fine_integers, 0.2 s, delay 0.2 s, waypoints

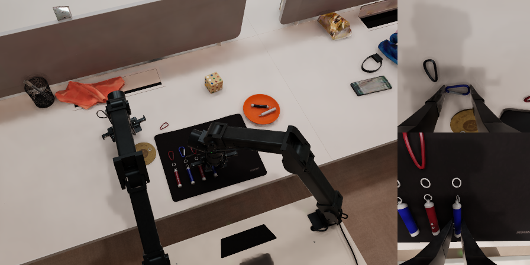R 295 16 21, 3 -1 -100, -4 -100 1, 12. L 544 286 13, 18 3 -98, 16 -99 0, 46. Camera -238 265 1246, 49 -17 -86, -33 -94 0
29547,1644,2092,31276,-680,541,1190,54354,28611,1280,-31045,-2434,-2817,4579

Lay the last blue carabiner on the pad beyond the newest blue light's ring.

29551,1733,2127,31247,-569,540,2532,54290,28707,1804,-30982,-2539,-2593,3560
